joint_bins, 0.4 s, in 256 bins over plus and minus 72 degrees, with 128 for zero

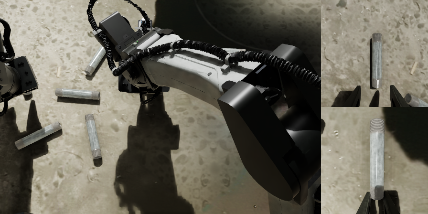R joints 42 116 79 -36 13 40, 351 32 36, 36 2 -93, 0 -100 -1, 19. L joints 11 89 47 -21 -5 -12, 337 310 55, 43 17 -89, 40 -92 2, 42. Camera 7 -1 682, 40 0 -92, 0 -100 0

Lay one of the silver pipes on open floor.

128 129 129 127 128 128 0 128 128 128 128 128 128 115
